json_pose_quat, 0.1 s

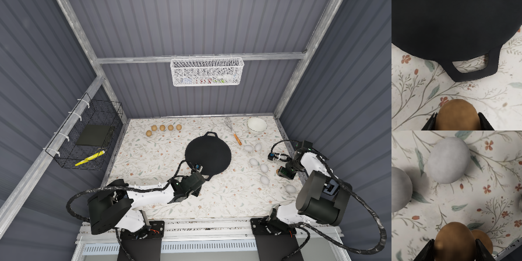R 243 -412 73, 20 5 -98, 76 -63 12, 41. L 206 55 59, 55 -27 -79, -45 -89 -1, 41. Camera -132 45 890, 64 0 -77, -2 -100 -2
{"right": {"position": [0.243, -0.412, 0.073], "rotation": [0.019, 0.898, 0.428, 0.103], "gripper": 0.041}, "left": {"position": [0.206, 0.055, 0.059], "rotation": [0.070, 0.921, -0.219, 0.315], "gripper": 0.041}}

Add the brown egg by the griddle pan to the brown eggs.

{"right": {"position": [0.234, -0.377, 0.092], "rotation": [0.018, 0.927, 0.363, 0.095], "gripper": 0.037}, "left": {"position": [0.233, 0.078, 0.067], "rotation": [0.068, 0.923, -0.215, 0.311], "gripper": 0.037}}
